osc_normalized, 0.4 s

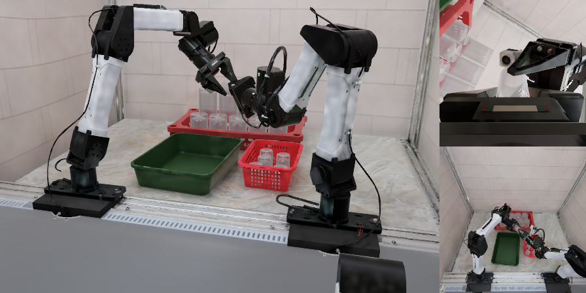R 312 -14 241, 76 65 8, -37 33 87, 39. L 324 5 246, -15 -74 -65, -67 56 -49, 48. Camera -870 -264 489, 92 23 -33, 24 -97 0

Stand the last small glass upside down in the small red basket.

[-0.086, -0.107, -0.009, -0.033, -0.004, 0.007, 0.39, 0.159, 0.189, -0.010, 0.010, -0.010, 0.006, -0.43]
